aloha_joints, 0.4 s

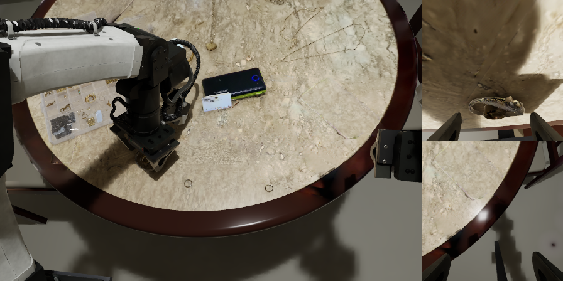R joints 14 63 44 -42 7 12, 262 -266 123, 48 -1 -88, 0 -100 1, 89. L joints -26 119 80 -71 -2 7, 270 186 21, -28 17 -94, -54 -84 1, 73. Camera 42 -13 568, 44 11 -89, 10 -99 -7
[-0.449, 2.079, 1.403, -1.232, -0.033, 0.124, 0.78, 0.243, 1.098, 0.761, -0.741, 0.125, 0.214, 0.94]

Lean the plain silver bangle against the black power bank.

[-0.448, 2.085, 1.383, -1.194, -0.032, 0.125, 0.66, 0.243, 1.098, 0.761, -0.741, 0.125, 0.214, 0.96]
